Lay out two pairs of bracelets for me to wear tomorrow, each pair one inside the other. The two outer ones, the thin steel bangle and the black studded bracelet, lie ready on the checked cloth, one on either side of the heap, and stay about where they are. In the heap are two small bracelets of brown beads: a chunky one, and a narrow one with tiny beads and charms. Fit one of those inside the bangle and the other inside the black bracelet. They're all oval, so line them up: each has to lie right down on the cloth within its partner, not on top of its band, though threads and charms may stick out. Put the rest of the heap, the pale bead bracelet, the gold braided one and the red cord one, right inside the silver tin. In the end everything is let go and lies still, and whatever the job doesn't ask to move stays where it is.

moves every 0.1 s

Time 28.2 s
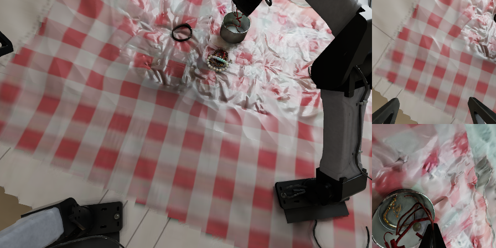C570 R555613396504585553563457564002 L425561301492588548599502512092

R500525497497500498499
R500536497495500498499
R500543500495500498499
R498539505497500499499
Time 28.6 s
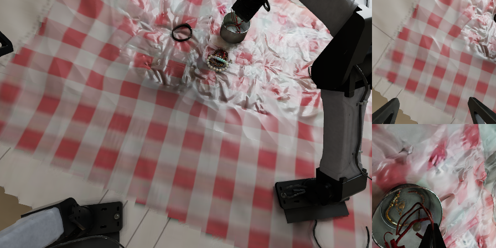C570 R556617394505587549562459566002 L425561301492588548599502512092

R497545505496500499499
R498549504495500499499
R498553503494500498499
R498549503495500498499
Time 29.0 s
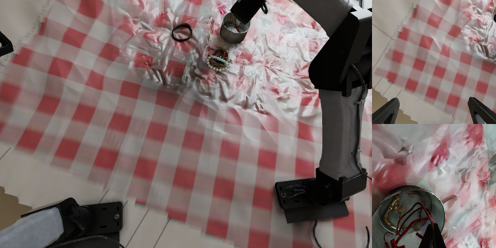C570 R556621394505587548562459567002 L425561301492588548599502512092

R499543503496500498499
R499537503497500499499
R498536503497499499499
R498536502496499499499
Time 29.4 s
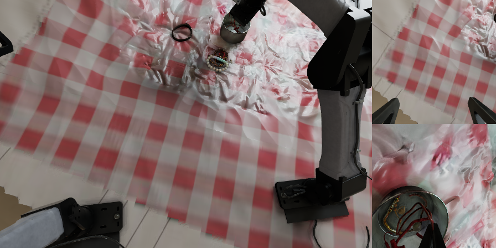C570 R556622394505587548562459567002 L425561301492588548599502512092

R499535502497500499499
R499532501496500499499
R500523500497499499499
R499510501
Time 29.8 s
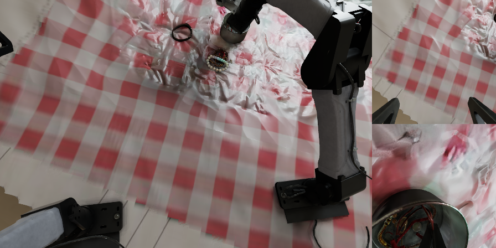C570 R556631394507589545562461568002 L425561301492588548599502512092

R499498502
R499497502
R499498500
R500498500
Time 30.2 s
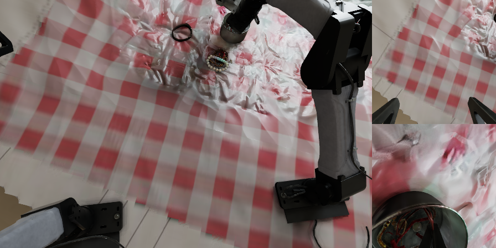C570 R555631395506589545562461568002 L425561301492588548599502512092

hold
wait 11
R500498500500501500514
R500499500500501500511
R501498500500501500507
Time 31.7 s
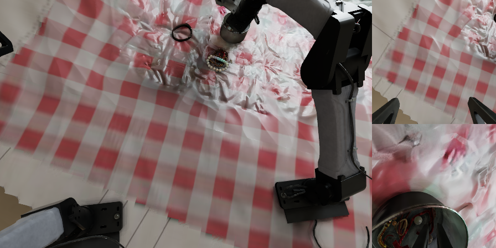C570 R555631395506589545562461568013 L425561301492588548599502512092

hold
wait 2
R500490500501500500500
R500481500503500500500
R500472500504500501500
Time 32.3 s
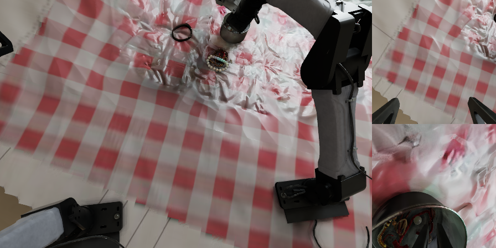C570 R555631395506589546562461568013 L425561301492588548599502512092

R500464499505500501500
R500453499506500502500
R499443499508500502500
R497438492507499503500
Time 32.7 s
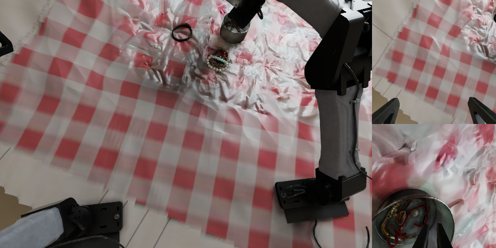C570 R555624395505588548562460567013 L425561301492588548599502512092

R495437486506499503500
R491449474502497503500
R489463464498496502500
R485484453493494502500
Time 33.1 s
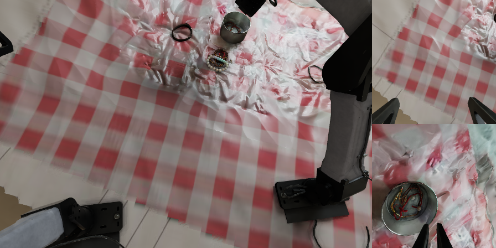C570 R555610390503586551562458567013 L425561301492588548599502512092

R480498448490492502500
R478507444488491503500
R478508443488491504500
R478510441488490505500
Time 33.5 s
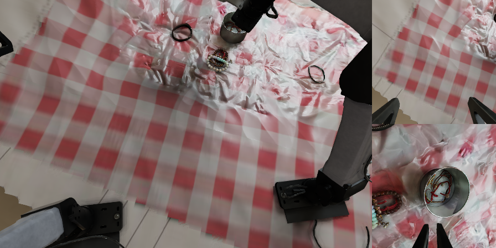C570 R550614374498592540556468576013 L425561301492588548599502512092

R478511441489490506500
R477516444490490506500
R476520450492491507500
R478521470497494507500
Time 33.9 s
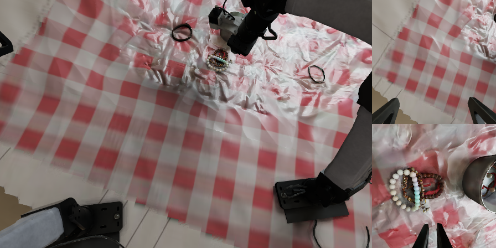C570 R546623356494597525549481585013 L425561301492588548599502512092

R481520487500496506500
R485508499503498506500
R488501503504499505500
R491501499502499504500
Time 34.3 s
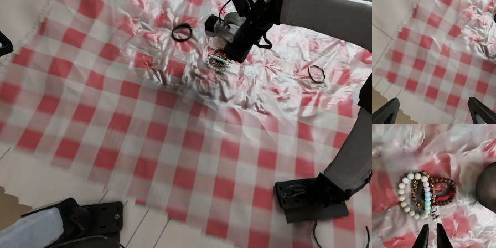C570 R544626355490596526548482586013 L425561301492588548599502512092

R493501497501499503500
R493502496
R494501495
R494500496
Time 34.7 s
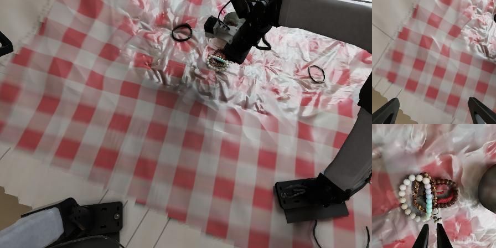C570 R543627354489596526548482586013 L425561301492588548599502512092

R495497497
R497495500
R499495501
R500495501
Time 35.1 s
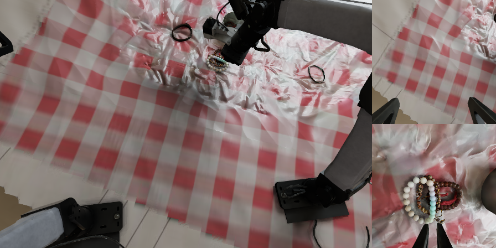C570 R542627354488596526548483586013 L425561301492588548599502512092

R500496500
R500498500
hold
hold
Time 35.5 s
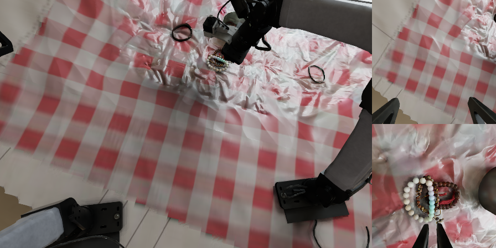C570 R542626354488596527548482586013 L425561301492588548599502512092

hold
R498503501502501498508
R495505502505502496508
R493507503507503495500
R494507505508504494500
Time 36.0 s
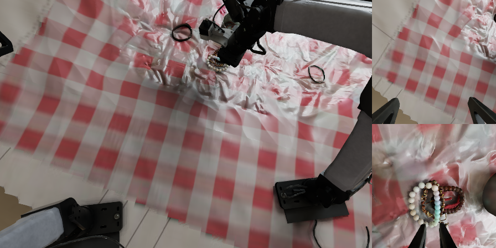C570 R539627353489595529548480585019 L425561301492588548599502512092

R498506508507504494500
R503506510505504495500
R506508509503503496500
R506511508501503496500
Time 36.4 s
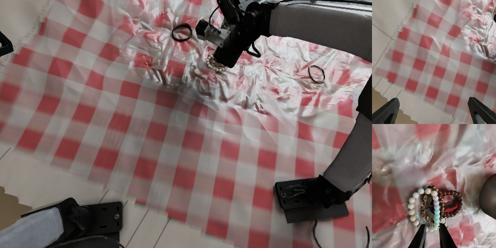C570 R537627354490594533549475584019 L425561301492588548599502512092

R506513507500502496500
R506515507499502496500
R506518508499502495500
R505522509498502495500
R505524511498502495500
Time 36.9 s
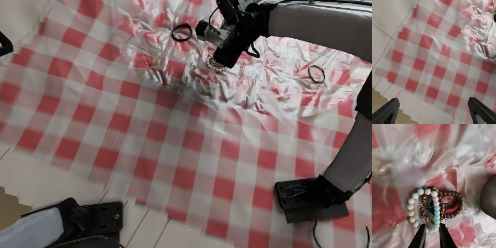C570 R537629354491594533549476584019 L425561301492588548599502512092

R505524512498502495500
R505519511499502496500
R504514510500502496500
R504512510500501496500
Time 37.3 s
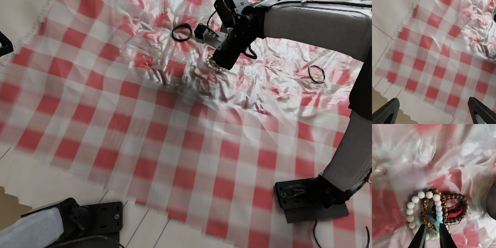C570 R537631354492595531549476584019 L425561301492588548599502512092

R504512510500501497500
R505513510500502496500
R505514508500501496500
R505512507500501496500
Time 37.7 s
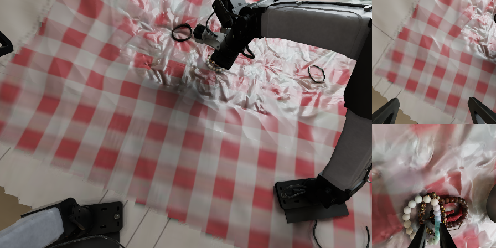C570 R537633356494595531549476584019 L425561301492588548599502512092

R504507504
R503501504
R502500502
R502501501
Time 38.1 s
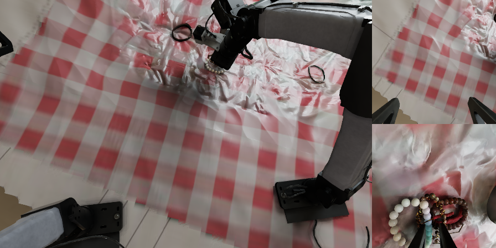C570 R538634357495595532549474583019 L425561301492588548599502512092

R502501501
hold
hold
hold
hold
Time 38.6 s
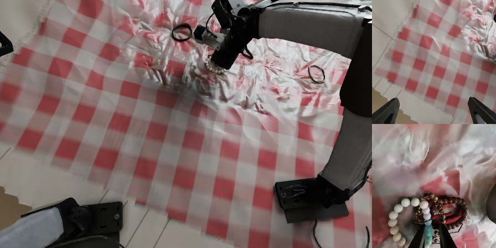C570 R538634357496595532549474583019 L425561301492588548599502512092

R500500499500500500480
R500500499500500500480
R500500499500500500494
R500500499500500500494
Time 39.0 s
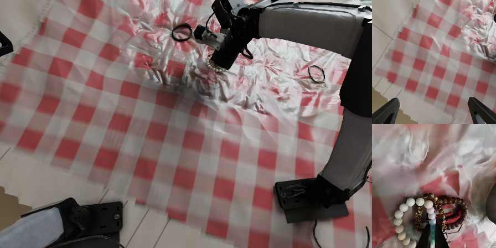C570 R538634357496595532549474583007 L425561301492588548599502512092

R500501499499500500494
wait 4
R500492499501500501494
R500484499502500502494
R499471500504500503494
R499457501506500504494
R503438511509499505494
R507421522513498506494
R515428537512498506494
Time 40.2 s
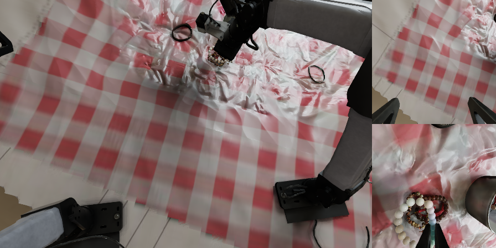C570 R539623363493592539550470581007 L425561301492588548599502512092

R522446543509497504494
R524470541505496501494
R521492535500495499494
R515510528496494498494
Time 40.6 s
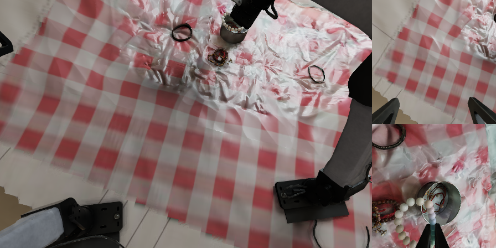C570 R548611380491587549551462577007 L425561301492588548599502512092

R512513523495493498494
R511508521496494500494
R510503522498495501494
R508504520498495501494
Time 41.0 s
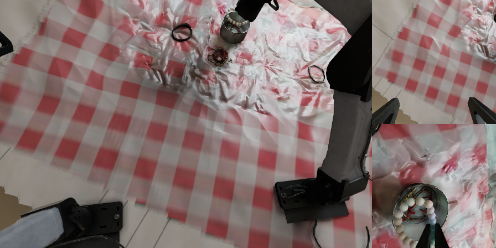C570 R553614391492587548549461578007 L425561301492588548599502512092

R507509516498496501494
R502509506496496501494
R498507497496496501494
R495501494497497501494
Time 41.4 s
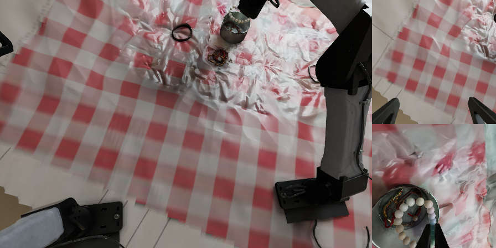C570 R556617395492588548548462579007 L425561301492588548599502512092

R494498493498497502494
R494498493498497502494
R494498494498498502494
R495498494498498501494
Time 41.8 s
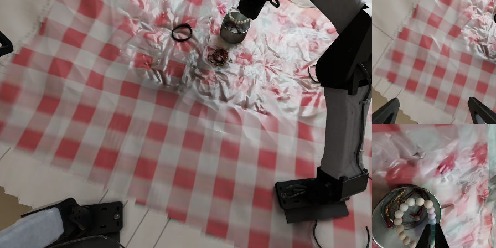C570 R555617395490588546547463580007 L425561301492588548599502512092

R496497495
R497497497
R499496499
R499495501
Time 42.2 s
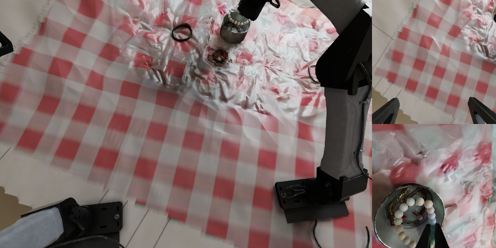C570 R555618394490589545546464581007 L425561301492588548599502512092

R500495501
R499495501
R499495501
R499495502
R499496502
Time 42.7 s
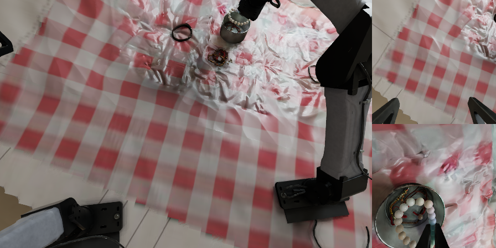C570 R555617394490589545546464581007 L425561301492588548599502512092

R500496501
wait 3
R499508499499500500494
R499517498497500499494
R499525498496500499494
R499533498495500498494
R499539498494500498494
R499544498494500498494
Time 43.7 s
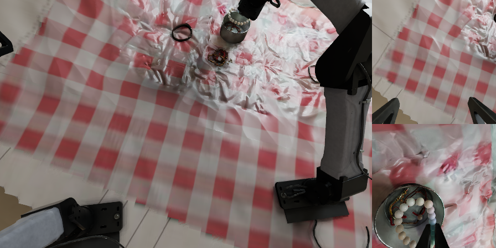C570 R555618394490589544546465581007 L425561301492588548599502512092

R499545498493500498494
R499543499494500498494
R498536500496500499494
R498528501497500499494
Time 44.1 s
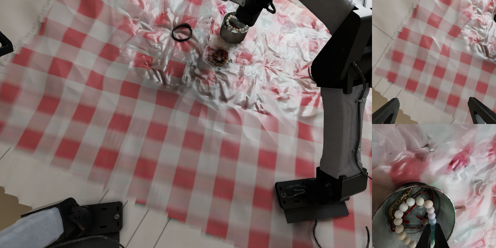C570 R555624393491591541546467583007 L425561301492588548599502512092

R498524501
R498523501
R498523501
R498523501
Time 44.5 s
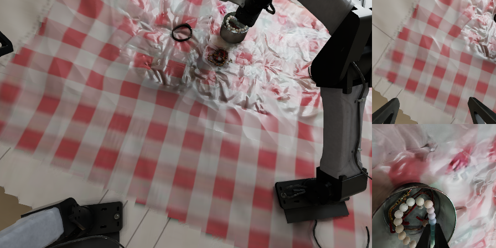C570 R555625393491591541546467583007 L425561301492588548599502512092

R498521500
R498516499
R499508499
hold
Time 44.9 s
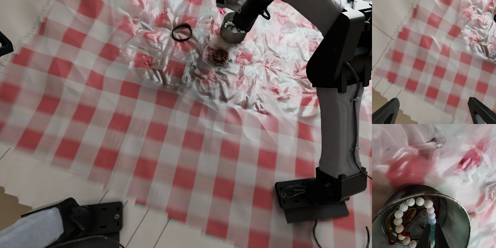C570 R555630393492592539545469584007 L425561301492588548599502512092

hold
R501498501
hold
R501498500
hold
R501498500
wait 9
R500499500500500500514
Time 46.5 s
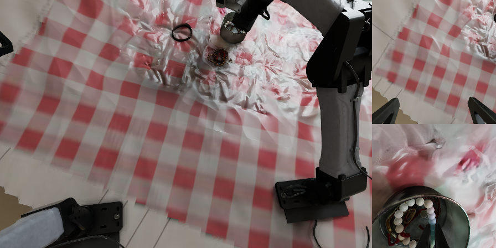C570 R554630393491592539545469583008 L425561301492588548599502512092

R500498500500500500509
R501499500500500500506
hold
hold
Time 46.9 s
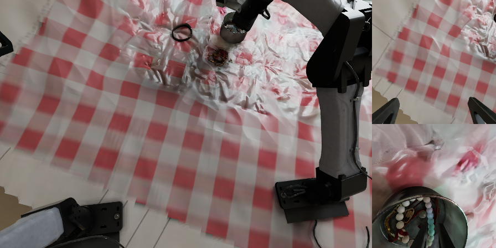C570 R554630393491592539545468583016 L425561301492588548599502512092

hold
R501491499501500500500
R501481499502500501500
R501472499504500501500
R500463499505500502500
R499453497507500502500
R498443494508500503500
